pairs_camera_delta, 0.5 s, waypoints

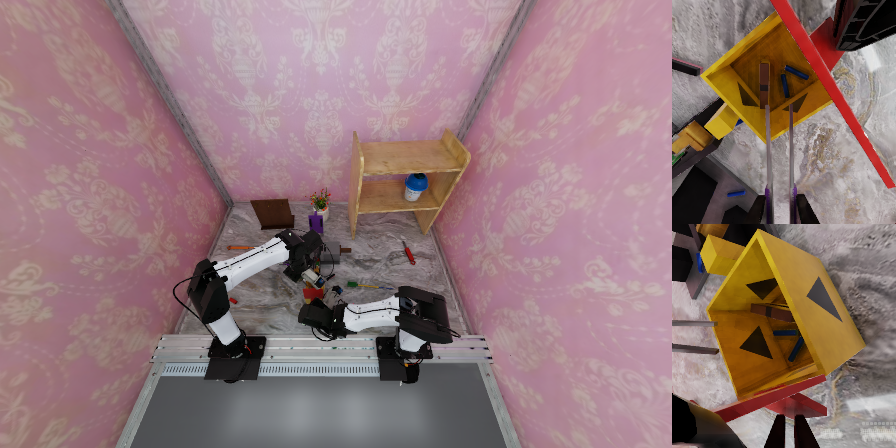R -88 322 808, -40 4 91, 66 71 26, 7. L -138 209 817, -1 62 79, -56 64 -52, 19. Camera 898, 0 -62 -79

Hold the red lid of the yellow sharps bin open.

R: position x=+0 y=+0 z=+0 grip=-1 | L: position x=+0 y=+0 z=+0 rotation rx=-0.1 ry=+0.0 rz=+0.0 grip=-1
